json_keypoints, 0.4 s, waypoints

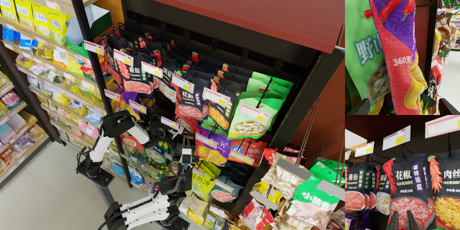R 190 -207 1464, 74 40 54, 48 -88 0, 10. L 358 -153 1179, 28 -96 4, -96 -28 -3, 79. Camera -302 -446 2273, 54 33 -77, 52 -85 0
{"right": {"points": [101.4, -255.0, 1399.2, 182.9, -193.7, 1464.2, 197.1, -219.9, 1464.3]}, "left": {"points": [324.5, -38.2, 1174.9, 310.2, -167.2, 1177.8, 405.6, -139.4, 1180.5]}}

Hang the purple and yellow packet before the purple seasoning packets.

{"right": {"points": [101.3, -254.9, 1399.3, 182.6, -193.4, 1464.5, 197.0, -220.0, 1464.5]}, "left": {"points": [332.8, -77.8, 1158.7, 314.2, -206.5, 1157.3, 411.2, -181.5, 1155.9]}}
